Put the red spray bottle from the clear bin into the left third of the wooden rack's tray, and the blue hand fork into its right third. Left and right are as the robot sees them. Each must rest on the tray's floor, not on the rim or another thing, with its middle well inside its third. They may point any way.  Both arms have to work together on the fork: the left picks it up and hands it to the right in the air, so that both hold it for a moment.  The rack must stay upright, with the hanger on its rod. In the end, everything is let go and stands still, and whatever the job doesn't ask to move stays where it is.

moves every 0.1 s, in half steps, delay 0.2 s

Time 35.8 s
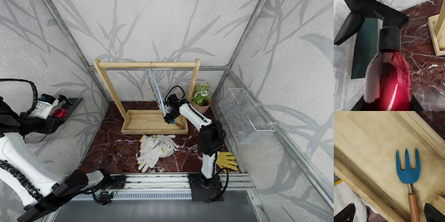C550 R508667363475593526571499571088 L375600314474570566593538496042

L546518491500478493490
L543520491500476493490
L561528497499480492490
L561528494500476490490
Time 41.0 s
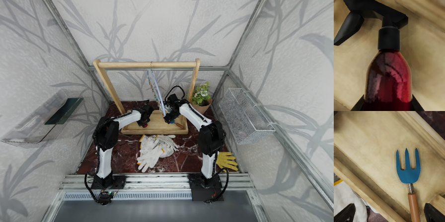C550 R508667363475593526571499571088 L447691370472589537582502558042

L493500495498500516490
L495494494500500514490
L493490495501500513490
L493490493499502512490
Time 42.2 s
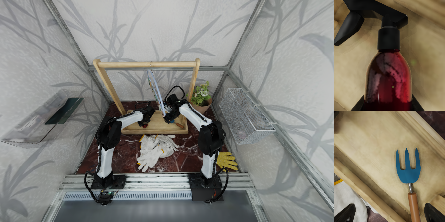C550 R508667363475593526571499571088 L446692370465586537581508558042

hold
hold
L502500501500500500530
L502500501501500498530
L502500501501500498527
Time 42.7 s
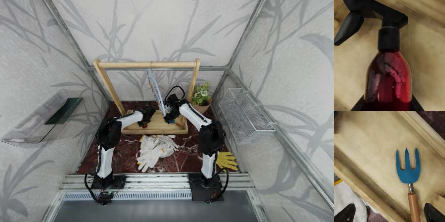C550 R508667363475593526571499571088 L446692370465586537581509558043

hold
hold
L500504497
L504470491513500509500
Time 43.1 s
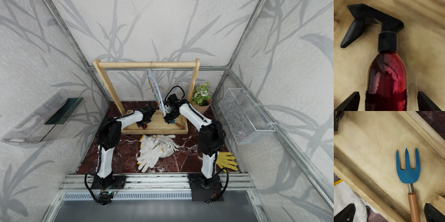C550 R508667363475593526571499571088 L446692370465586537581508558071

L510436485525502517500
L511404474535508523500
L514374470545514519500
L499376463545522509500
L490390461542532503500
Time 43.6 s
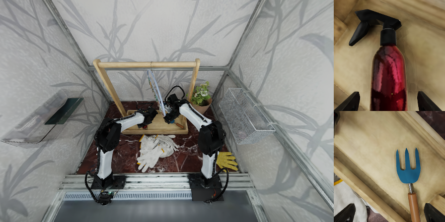C550 R508667363475593526571499571088 L448687367460580545583511555071

L489428478529524501500
L500454500520516499500
L510476517513508499500
L506490509506504499500
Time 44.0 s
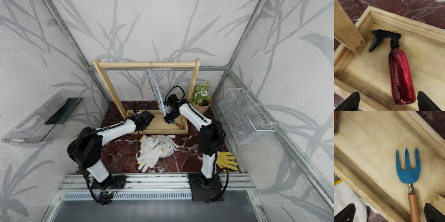C550 R508667363475593526571499571088 L446673359465570562589505545071

L502494504
L500496503
L500496503
hold
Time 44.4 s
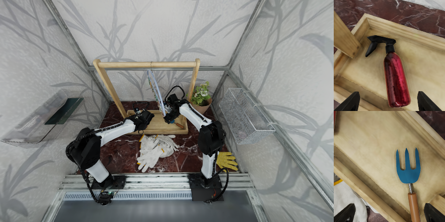C550 R508667363475593526571499571088 L447671361467568565590503543071

hold
hold
hold
hold
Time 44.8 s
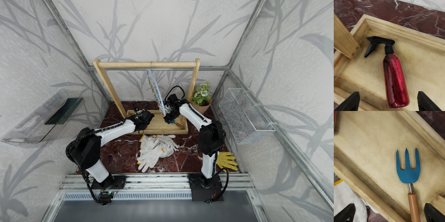C550 R508667363475593526571499571088 L448671361467568566590503543071

hold
hold
hold
hold
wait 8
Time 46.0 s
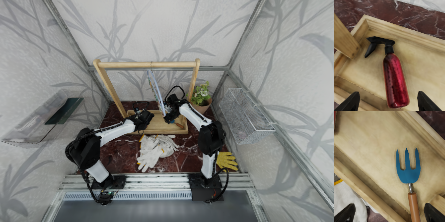C550 R508667363475593526571499571088 L448671361467568566590503543071

hold
hold
hold
hold
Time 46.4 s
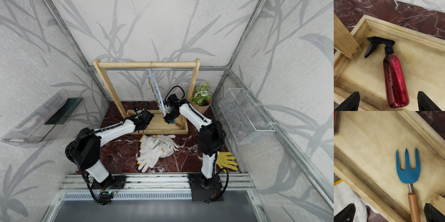C550 R508667363475593526571499571088 L448671361467568566590503543071

done
